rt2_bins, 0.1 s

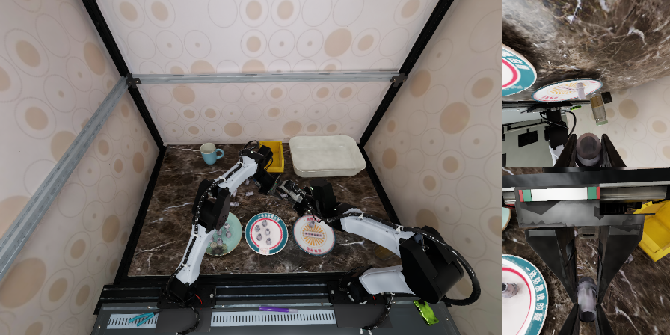R 329 -82 131, 58 58 -57, 79 -58 21, 15. L 347 -62 114, -30 -67 -68, 78 -58 22, 22. Camera -107 76 877, 62 -1 -78, -2 -100 0

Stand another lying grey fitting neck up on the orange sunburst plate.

0 128 128 128 128 128 128 231 128 128 128 128 128 127 216
